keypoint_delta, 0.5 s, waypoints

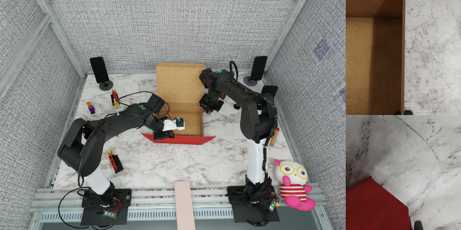R 180 784 532, 0 100 0, 84 0 -54, 5. L -5 770 392, 60 80 -4, -5 -1 -100, 2. Camera 856, 0 84 55, 100 0 0

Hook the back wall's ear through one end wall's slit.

R493499502508500503489500497 L501503498495504505495503496
